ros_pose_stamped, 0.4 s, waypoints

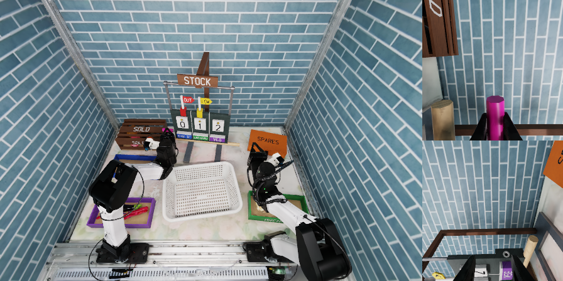R 377 -252 244, 100 1 -1, -1 0 -100, 40. L 509 167 213, 98 22 0, 0 -1 100, 18. Camera -126 -51 893, 64 -1 -76, -1 -100 1
right_pose: {position: {x: 0.3771, y: -0.2523, z: 0.2444}, orientation: {x: -0.503, y: 0.501, z: -0.495, w: 0.501}}
right_gripper: {position: 0.0401}
left_pose: {position: {x: 0.5092, y: 0.1667, z: 0.2130}, orientation: {x: 0.444, y: 0.551, z: 0.553, w: 0.439}}
left_gripper: {position: 0.0178}

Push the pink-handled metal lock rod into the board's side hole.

right_pose: {position: {x: 0.3771, y: -0.2524, z: 0.2443}, orientation: {x: -0.502, y: 0.501, z: -0.495, w: 0.501}}
right_gripper: {position: 0.0397}
left_pose: {position: {x: 0.5106, y: 0.1600, z: 0.2129}, orientation: {x: 0.452, y: 0.545, z: 0.547, w: 0.447}}
left_gripper: {position: 0.0000}
